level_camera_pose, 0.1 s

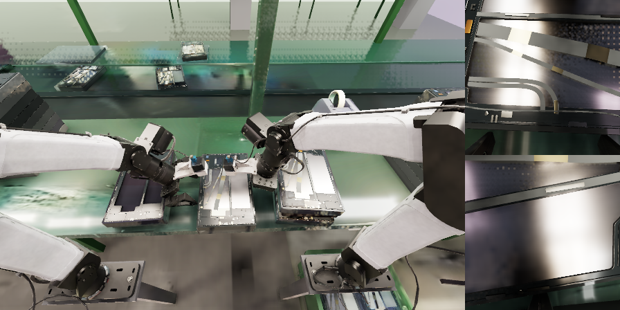R 75 507 304, -20 98 4, 14 -2 99, 0. L -115 517 296, 62 78 3, 6 -1 -100, 94. Camera 557, 0 77 64, 100 -1 0
R519627326480598504514498599000 L471629324562578503506499400094

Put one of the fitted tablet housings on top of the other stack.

R516626326476597503513500599000 L473627324566575503504500400094
